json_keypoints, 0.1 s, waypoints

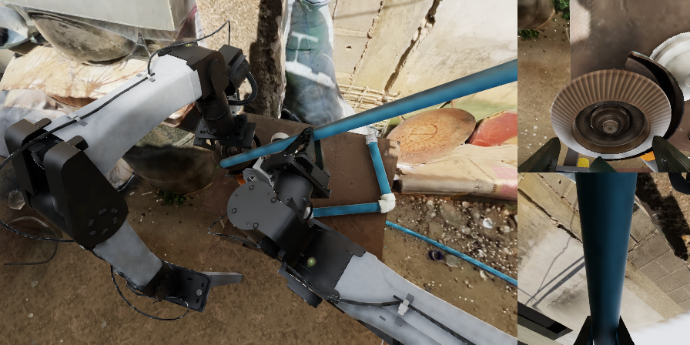R 307 34 267, 99 -11 -7, 13 64 75, 20. L 337 226 114, -5 0 -100, 12 -99 -1, 87. Camera 94 23 615, 35 21 -91, 25 -96 -13
{"right": {"points": [188.5, 47.5, 275.4, 305.0, 21.6, 251.7, 310.0, 47.3, 281.8]}, "left": {"points": [343.3, 225.3, 233.6, 343.4, 172.4, 113.3, 331.1, 278.6, 114.1]}}

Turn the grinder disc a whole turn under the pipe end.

{"right": {"points": [188.6, 45.9, 275.6, 306.2, 25.3, 260.1, 308.8, 38.2, 275.2]}, "left": {"points": [347.5, 227.0, 254.2, 363.5, 175.5, 134.6, 333.1, 277.2, 133.9]}}
